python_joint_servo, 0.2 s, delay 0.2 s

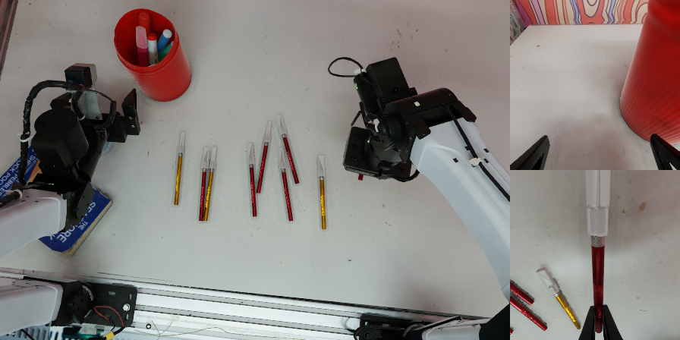R joints 24 104 76 -64 0 31, 296 -177 67, -3 -1 -100, -13 -99 1, 7. L joints -2 91 20 43 -4 -1, 378 304 57, 89 4 -45, 4 -100 -1, 93. Camera 140 4 746, 18 2 -98, 11 -99 0
right.servo_j([0.410, 1.813, 1.330, -1.117, 0.004, 0.544])
right.gripper.move(0.007)
left.servo_j([-0.034, 1.586, 0.357, 0.759, -0.070, -0.024])
left.gripper.move(0.093)

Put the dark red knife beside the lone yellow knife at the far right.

right.servo_j([0.039, 1.946, 1.527, -1.167, 0.014, 0.067])
right.gripper.move(0.000)
